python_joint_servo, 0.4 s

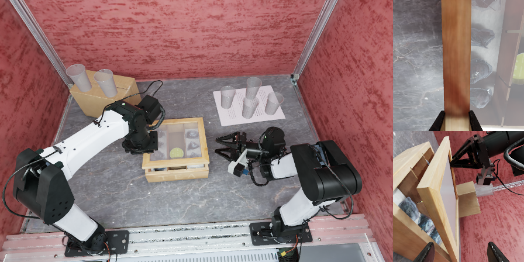R joints 6 93 19 67 -71 -82, 269 -117 139, 22 97 -4, 27 -2 96, 52. L joints -33 95 79 -69 -4 -35, 271 140 125, 11 2 -99, 4 -100 -1, 24. Camera -114 -22 821, 55 -2 -83, -5 -100 -1
right.servo_j([0.107, 1.631, 0.332, 1.163, -1.236, -1.430])
right.gripper.move(0.052)
left.servo_j([-0.583, 1.665, 1.383, -1.206, -0.065, -0.618])
left.gripper.move(0.024)

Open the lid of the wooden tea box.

right.servo_j([0.257, 1.747, 0.457, 1.140, -1.238, -1.408])
right.gripper.move(0.032)
left.servo_j([-0.526, 1.760, 1.581, -1.407, 0.013, -0.550])
left.gripper.move(0.013)
